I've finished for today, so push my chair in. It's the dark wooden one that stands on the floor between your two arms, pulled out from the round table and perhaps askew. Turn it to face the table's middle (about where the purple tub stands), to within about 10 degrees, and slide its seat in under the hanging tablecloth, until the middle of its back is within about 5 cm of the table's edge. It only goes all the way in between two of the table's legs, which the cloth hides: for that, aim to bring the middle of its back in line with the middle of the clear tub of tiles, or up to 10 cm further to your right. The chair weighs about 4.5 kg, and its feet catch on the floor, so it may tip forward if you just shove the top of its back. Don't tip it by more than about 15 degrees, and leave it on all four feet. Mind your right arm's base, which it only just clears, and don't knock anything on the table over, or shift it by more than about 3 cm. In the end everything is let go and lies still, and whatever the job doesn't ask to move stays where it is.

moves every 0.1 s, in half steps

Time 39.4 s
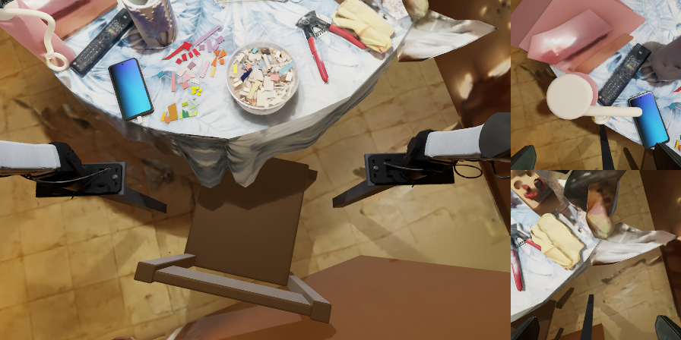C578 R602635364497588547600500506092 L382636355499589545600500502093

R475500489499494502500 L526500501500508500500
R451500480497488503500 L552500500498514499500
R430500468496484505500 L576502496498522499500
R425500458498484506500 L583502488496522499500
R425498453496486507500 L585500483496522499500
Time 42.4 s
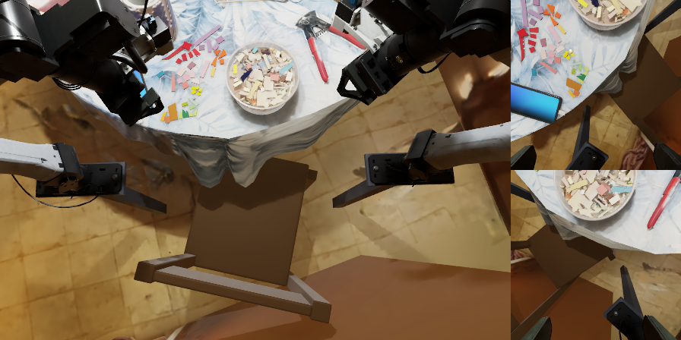C578 R543642317469594511571515569073 L453645313528594518561497421093

R467516462494492498500 L518504450503514497500
R462518452494490498500 L519508440503516500500
R455522439493486496500 L523510426501522498500
R468518457494492495500 L514504449503514497500
R469518456494492495500 L511506449501512498500
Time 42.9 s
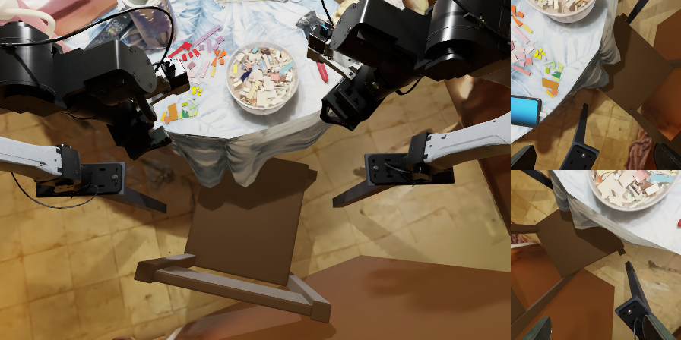C578 R535645307471596503563517576073 L458647300529595513548497413093

R465518445494490498500 L510508441503516500500
R457520430494486498500 L513512425501520498500
R470516452495492496500 L508510450501512498500
R473518451495494496500 L504510451501512498500
R469516440494492498500 L504512446503514500500
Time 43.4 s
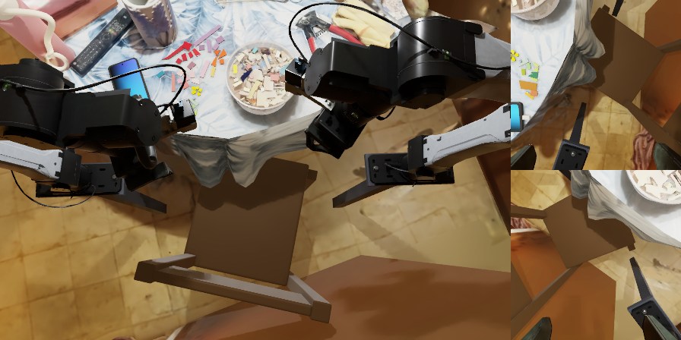C578 R529649295473596497555518582073 L460650287530595509535497406093

R464518425494486498500 L504516430502520501500
R474514447495492496500 L503512453502512501500
R475510445497492497500 L502514454502510501500
R473506436494492500500 L500518448502512501500
R466508419494488500500 L497520435502518501500
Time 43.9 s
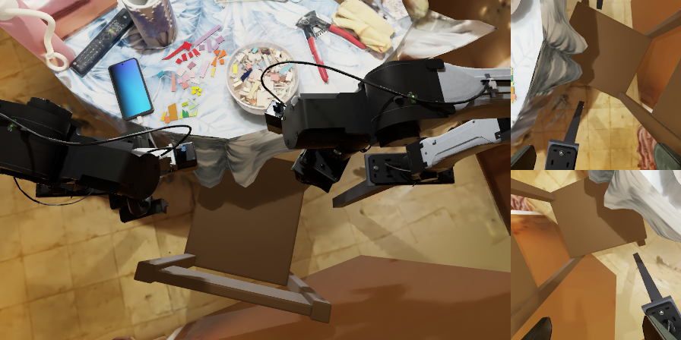C578 R524653282478597493546517587073 L459652274530595504522497402093

R474504441496494502500 L498516456502510501500
R478504440494494500500 L495514459503510500500
R477502431494492500500 L493516452503512500500
R474506416494488500500 L489520439504516501500
R479504438494494500500 L493516458503510503500
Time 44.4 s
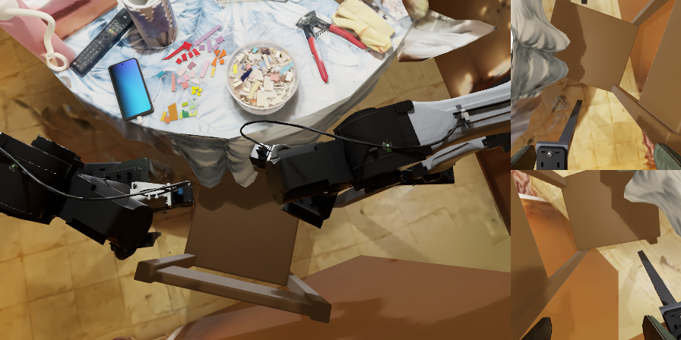C578 R521657268482598490538516591073 L457655263528596501510498400093

R485504437494494500500 L491516461504510501500
R484500429494494500500 L489516457503510500500
R484506411494490500500 L482520446503516500500
R486506433494494500500 L490516463503510500500
R490506434494494500500 L487516466503508500500
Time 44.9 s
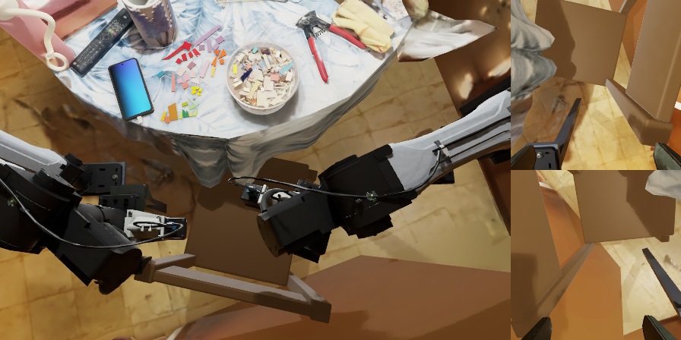C578 R520660255485598488532516593073 L454658253527596498499498400093

R491502427494494500500 L485516459503510500500
R492506410493490499500 L479520451503514500500
R492506431494494498500 L485516464503508500500
R497506432494494498500 L484516469503508500500
R498502431494494500500 L483514467503508500500
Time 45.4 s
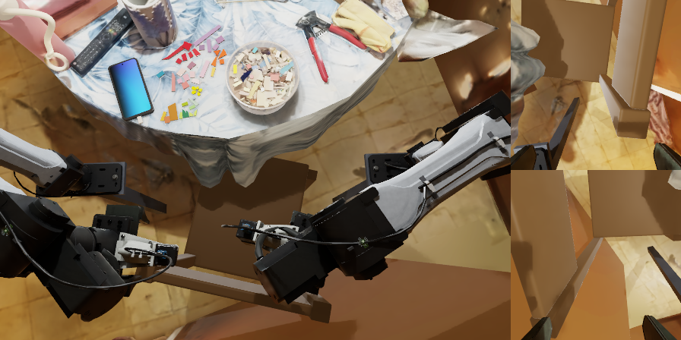C578 R519662241488598486526516595073 L450661245526596496490498400093

R504504427496494499500 L481516466503510500500
R501504436496496499500 L485514472503508500500
R499502452496498499500 L490512478
R499500460 L491510482504504498500
R501500464496498499500 L493510486
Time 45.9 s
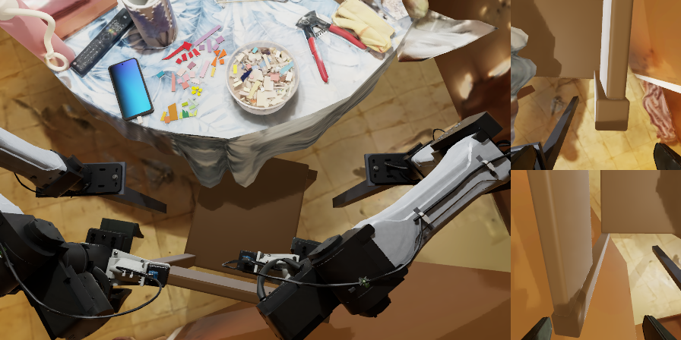C578 R520664231490598485521517596073 L447663239525597495484499401093

R501500467 L493508489504502498500
R500500469 L495508491501502498500
R500500472496498499500 L496506492
R503498471 L495508491501502498500
R503498471 L493506489501504498500
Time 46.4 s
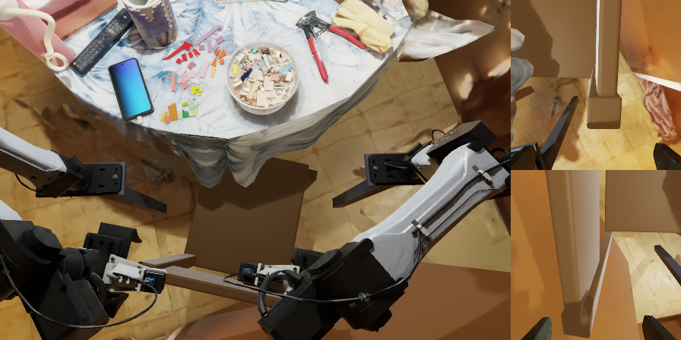C578 R521665227491598485520517597073 L445664237525597494482499402093

R502498473 L495506491
R500498479 L498506493
R499498486 L500506497
R498498490 L500504497
R498496490 L500504497
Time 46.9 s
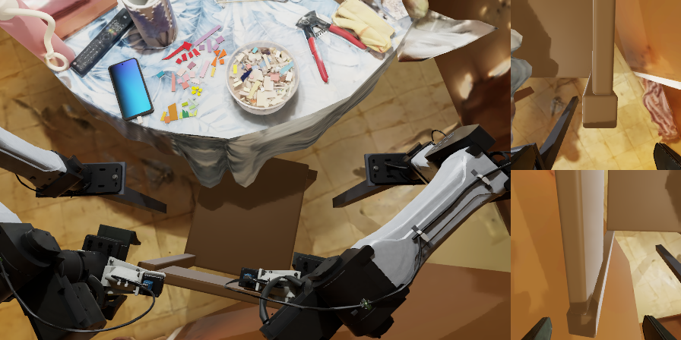C578 R521665226491598484520517597073 L445664237524597494481499402093

R499496489 L500504497
R498498490
R501500493
hold
hold
